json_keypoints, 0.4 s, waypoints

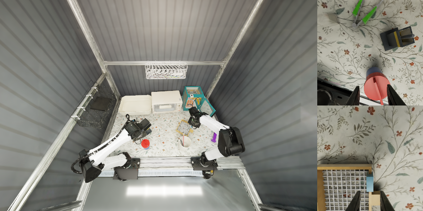R 304 -280 81, 27 -19 -94, -54 -84 2, 29. L 172 202 166, 31 10 -95, 43 -90 5, 36. Camera -115 49 882, 63 0 -77, -1 -100 -1
{"right": {"points": [271.4, -256.6, 194.0, 317.4, -259.4, 80.6, 291.0, -300.2, 81.3]}, "left": {"points": [134.9, 189.7, 279.8, 184.0, 176.6, 167.6, 160.2, 226.7, 165.0]}}

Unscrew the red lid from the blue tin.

{"right": {"points": [272.1, -256.4, 198.1, 319.4, -258.6, 85.1, 292.5, -300.2, 85.5]}, "left": {"points": [84.3, 131.2, 268.5, 131.9, 136.6, 155.0, 96.4, 178.7, 155.5]}}
